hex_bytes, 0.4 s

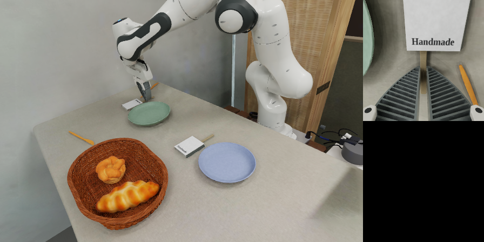R -230 499 983, 9 99 7, -62 0 78, 9. Camera 514, -6 56 83, 99 11 0

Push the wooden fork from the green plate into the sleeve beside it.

8728047F5800800800EEC
